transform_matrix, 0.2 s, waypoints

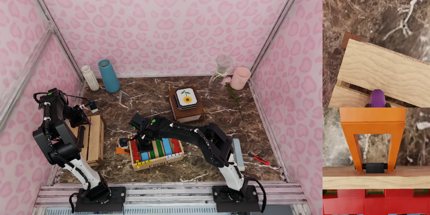R 197 141 80, -10 41 -91, 97 22 0, 38. L 329 415 125, 16 -30 -94, -90 -44 -2, 14. Camera -136 20 940, 55 1 -83, -1 -100 -2
right matrix: -0.202 0.975 -0.096 0.197 0.884 0.223 0.411 0.141 0.422 -0.002 -0.907 0.080; gripper: 0.038
left matrix: 0.405 -0.900 0.161 0.329 -0.849 -0.436 -0.299 0.415 0.340 -0.015 -0.940 0.125; gripper: 0.014

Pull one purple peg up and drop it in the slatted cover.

right matrix: -0.210 0.972 -0.104 0.197 0.880 0.235 0.412 0.141 0.425 -0.005 -0.905 0.080; gripper: 0.000
left matrix: 0.410 -0.898 0.156 0.329 -0.848 -0.439 -0.296 0.415 0.334 -0.011 -0.942 0.125; gripper: 0.030
